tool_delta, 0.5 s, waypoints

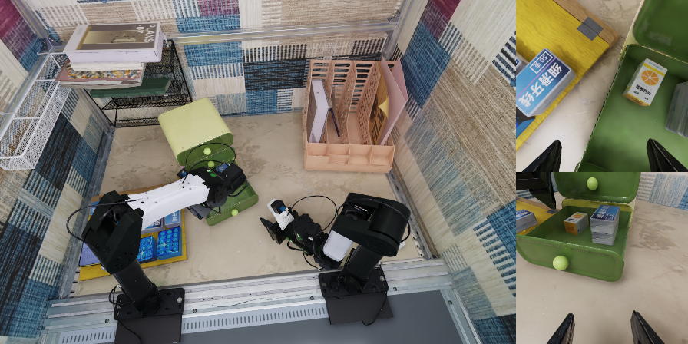R 17 833 377, -67 33 67, 71 0 71, 49. L -202 798 416, -41 83 38, 63 -4 77, 76. Camera 901, -2 84 55, 100 2 0

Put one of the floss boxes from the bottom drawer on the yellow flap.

R500500500500500500501 L496607500472510532499
